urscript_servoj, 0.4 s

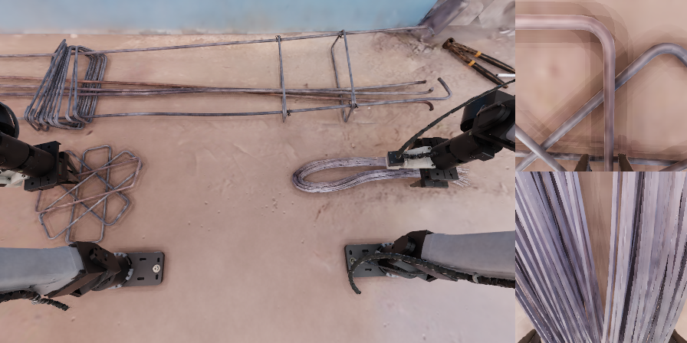R joints -28 93 47 -45 -1 -115, 216 -420 13, 0 3 -100, 100 -5 0, 81. L joints 32 95 52 -49 0 -71, 218 444 19, -3 -2 -100, 97 22 -3, 21. Camera 59 8 567, 28 -3 -96, -3 -100 3
servoj([-0.4856, 1.6284, 0.8173, -0.7793, -0.0218, -2.0057]) # right
rq_move(34) # right
servoj([0.5546, 1.6526, 0.9140, -0.8606, 0.0039, -1.2431]) # left
rq_move(198) # left

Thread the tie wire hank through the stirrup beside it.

rq_move(38) # right
servoj([0.5523, 1.6573, 0.9064, -0.8354, -0.0016, -1.2369]) # left
rq_move(200) # left
